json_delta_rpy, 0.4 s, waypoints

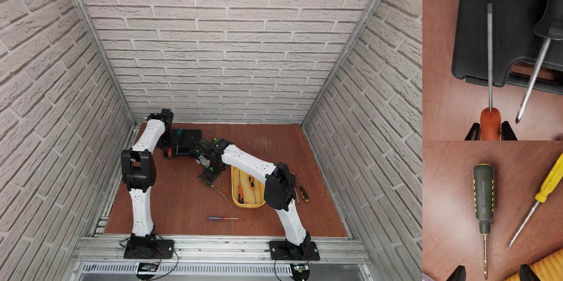R 298 38 103, 7 8 -99, 76 -64 0, 49. L 448 272 118, 12 3 -99, 24 -97 0, 17. Camera -123 53 891, 63 0 -77, 1 -100 1

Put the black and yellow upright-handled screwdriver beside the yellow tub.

{"right": {"position": {"x": 15.1, "y": 36.7, "z": -68.4}, "rotation": {"roll": 0.3, "pitch": -0.4, "yaw": -0.2}, "grip": 0.53}, "left": {"position": {"x": -0.1, "y": 0.2, "z": -0.1}, "rotation": {"roll": 0.0, "pitch": 0.0, "yaw": 0.1}, "grip": 0.00}}
